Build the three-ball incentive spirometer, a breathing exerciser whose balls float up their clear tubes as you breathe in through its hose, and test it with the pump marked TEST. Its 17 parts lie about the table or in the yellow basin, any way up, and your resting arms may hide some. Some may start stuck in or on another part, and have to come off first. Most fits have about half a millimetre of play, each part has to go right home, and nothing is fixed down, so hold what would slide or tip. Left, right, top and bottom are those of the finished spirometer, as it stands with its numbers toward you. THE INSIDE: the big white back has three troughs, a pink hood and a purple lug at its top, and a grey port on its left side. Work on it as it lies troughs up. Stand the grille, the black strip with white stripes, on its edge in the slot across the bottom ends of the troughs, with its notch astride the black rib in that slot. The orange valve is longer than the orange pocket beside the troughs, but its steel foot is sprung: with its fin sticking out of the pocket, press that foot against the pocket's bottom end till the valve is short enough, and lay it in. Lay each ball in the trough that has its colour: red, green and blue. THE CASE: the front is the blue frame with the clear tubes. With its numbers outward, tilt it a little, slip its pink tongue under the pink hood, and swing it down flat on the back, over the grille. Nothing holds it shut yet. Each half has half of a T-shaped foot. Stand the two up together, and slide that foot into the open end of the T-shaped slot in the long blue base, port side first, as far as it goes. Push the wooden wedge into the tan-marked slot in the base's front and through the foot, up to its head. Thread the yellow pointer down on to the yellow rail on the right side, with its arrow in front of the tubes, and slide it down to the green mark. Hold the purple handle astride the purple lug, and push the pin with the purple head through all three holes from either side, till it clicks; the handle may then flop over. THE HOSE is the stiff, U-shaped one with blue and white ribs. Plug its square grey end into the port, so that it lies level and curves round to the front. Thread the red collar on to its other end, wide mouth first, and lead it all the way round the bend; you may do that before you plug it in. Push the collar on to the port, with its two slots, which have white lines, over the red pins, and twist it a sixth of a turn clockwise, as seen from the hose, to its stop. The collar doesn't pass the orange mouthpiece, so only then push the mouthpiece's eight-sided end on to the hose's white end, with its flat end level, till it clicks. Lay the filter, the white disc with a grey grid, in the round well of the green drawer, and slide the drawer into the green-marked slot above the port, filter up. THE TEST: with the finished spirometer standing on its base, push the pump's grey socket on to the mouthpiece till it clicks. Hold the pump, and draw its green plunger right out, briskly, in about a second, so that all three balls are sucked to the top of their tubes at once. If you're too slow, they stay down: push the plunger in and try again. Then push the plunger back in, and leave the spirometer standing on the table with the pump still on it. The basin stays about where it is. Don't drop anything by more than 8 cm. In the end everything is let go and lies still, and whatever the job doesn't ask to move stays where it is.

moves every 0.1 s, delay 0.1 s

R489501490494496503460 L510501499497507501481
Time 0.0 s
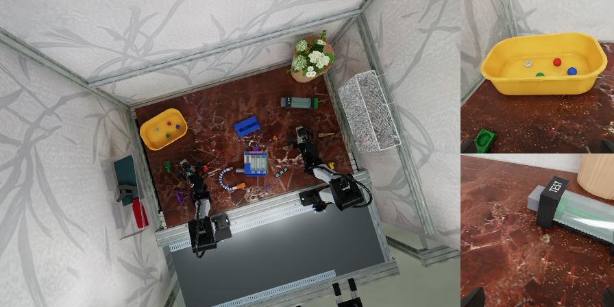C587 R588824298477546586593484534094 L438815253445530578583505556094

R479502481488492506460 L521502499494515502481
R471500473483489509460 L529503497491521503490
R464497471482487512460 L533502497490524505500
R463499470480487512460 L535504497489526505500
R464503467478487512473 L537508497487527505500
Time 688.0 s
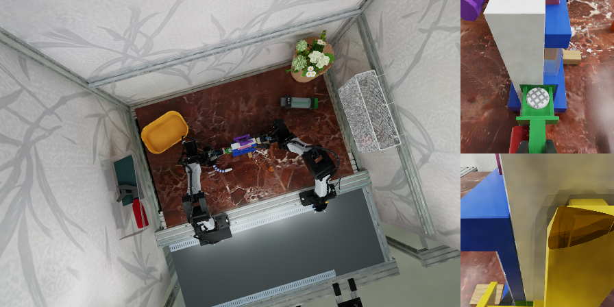C587 R527828274407528476475497597040 L491824266581554523530496405011

L500501500
hold
L501502499
L501502499
L501502499
L501503499
L501503499
L501503499
L502504498
L502504498
L502504498
L502505498500501500500
L502505499500501498500
L502505499501502496500
L502505499501502496500
L502505499500502497500
L501504499
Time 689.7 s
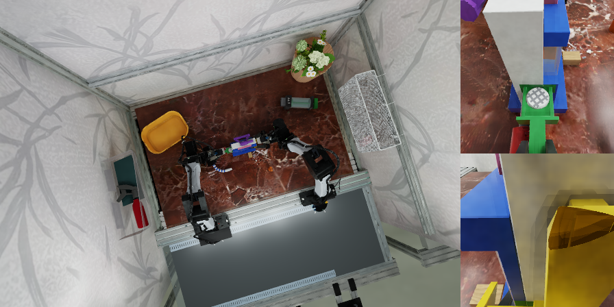C587 R527828274407528477475497597040 L491825266582552523529497404011

L501504499
L501503499
L501503499
L501503499
L501503499
L501503499
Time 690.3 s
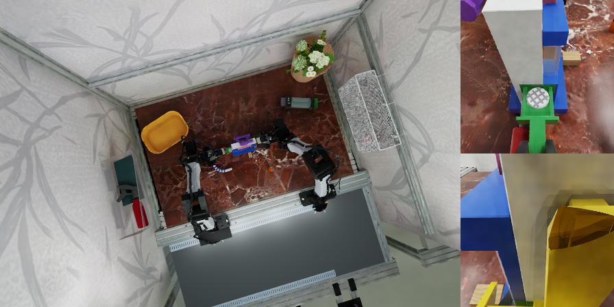C587 R527828274407528477475497597040 L491825266583551523528498404011

L501503499
L501503499
L501503499
L501503499
L503502500499501498500
L504501501500501496500
L506500501499503498500
L507500502499505501500
L508499501498502504500
L508499500498499506500
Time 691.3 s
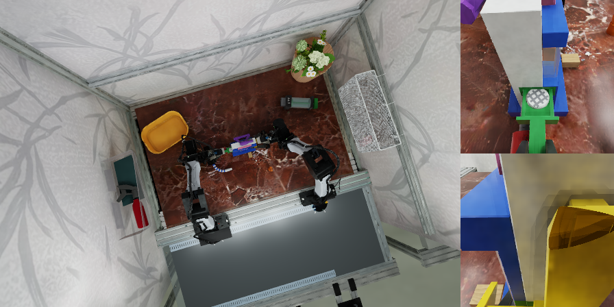C587 R527828274407529477475497597040 L492825267584549521526497404011

L507499499498497503500
L506500499499495501500
L506500500499497499500
L506500500500500498500
L506499501499503501500
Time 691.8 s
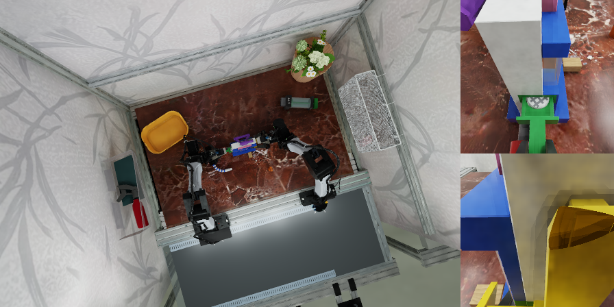C587 R527828274407529477475498597040 L494825267584549523528497404011

L506499500498505502500
L506499500498503504500
L505499499498500505500
L502499499498498503500
L501500498499498501500
